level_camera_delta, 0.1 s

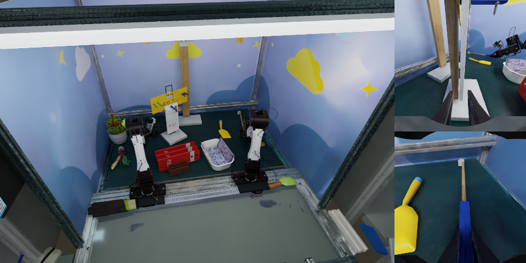R 346 1013 1266, 2 51 86, 100 1 -3, 18. L -249 933 1211, 79 0 61, 61 0 -79, 26. Camera 1051, 0 62 78, 100 0 0

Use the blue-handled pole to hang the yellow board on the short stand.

R506503505505502500482 L500500500500500500499
